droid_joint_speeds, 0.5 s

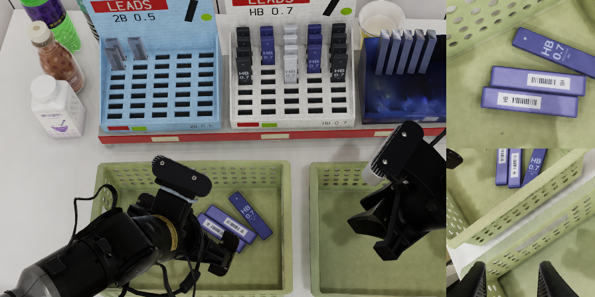R joints 22 80 -65 37 60 -48, 257 -78 197, 11 62 -78, 85 -47 -25, 25. L joints -42 74 -45 12 37 -24, 254 137 105, 40 -21 -89, -39 -92 4, 99. Camera -3 -3 879, 44 14 -89, 10 -99 -10

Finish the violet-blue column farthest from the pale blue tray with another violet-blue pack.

[-0.18, -0.25, 0.22, 0.55, 0.04, -0.70, 0.75, 0.00, 0.10, 0.01, -0.01, -0.10, 0.13, 0.00]
